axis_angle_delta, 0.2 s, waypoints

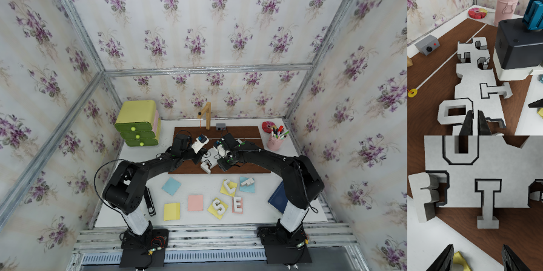R 332 -73 80, 29 21 -93, 60 -80 1, 53. L 383 27 127, 46 -74 -49, -85 -52 0, 6. Camera -124 35 866, 64 0 -77, -2 -100 -2

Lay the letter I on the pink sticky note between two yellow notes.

right position: 1.2 -0.2 -0.1; rotation: 0.87 -0.48 0.11 0.3; gripper: 5.4
left position: -0.2 0.1 -0.5; rotation: 0.27 0.85 0.44 1.0
